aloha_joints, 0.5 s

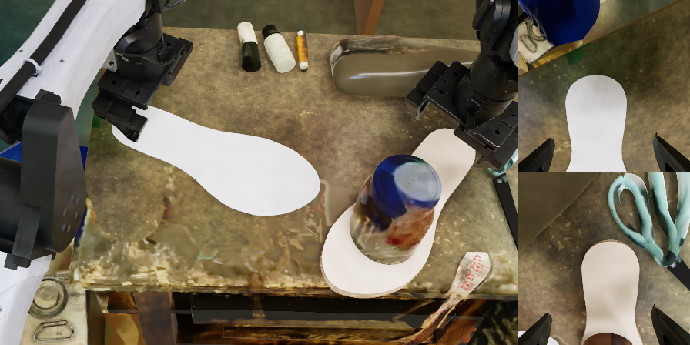R joints -6 125 102 -60 0 33, 451 -278 68, 14 0 -99, -63 -77 -8, 91. L joints -14 149 142 -79 0 -81, 496 104 50, 6 -1 -100, 92 -39 6, 91. Camera -1 4 723, 51 -5 -86, 0 -100 6
[-0.249, 2.608, 2.473, -1.385, 0.002, -1.413, 0.99, -0.112, 2.176, 1.785, -1.046, 0.001, 0.581, 0.99]

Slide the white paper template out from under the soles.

[-0.250, 2.540, 2.471, -1.390, 0.033, -1.418, 1.00, -0.111, 2.134, 1.778, -1.048, 0.013, 0.589, 1.00]
